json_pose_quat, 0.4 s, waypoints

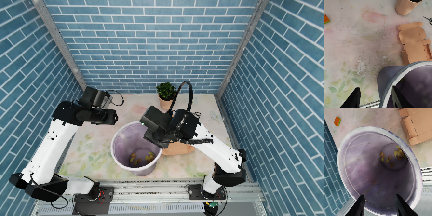R 159 -13 337, 31 37 -87, -32 -83 -46, 44. L 276 188 321, 49 -20 -85, -11 -98 17, 44. Camera -125 -45 883, 64 -2 -77, -1 -100 2
{"right": {"position": [0.159, -0.013, 0.337], "rotation": [0.220, -0.948, 0.196, -0.119], "gripper": 0.044}, "left": {"position": [0.276, 0.188, 0.321], "rotation": [0.096, 0.960, -0.033, 0.260], "gripper": 0.044}}

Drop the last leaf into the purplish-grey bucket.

{"right": {"position": [0.136, -0.058, 0.384], "rotation": [0.318, -0.919, 0.191, -0.133], "gripper": 0.045}, "left": {"rotation": [0.096, 0.960, -0.033, 0.259], "gripper": 0.045}}
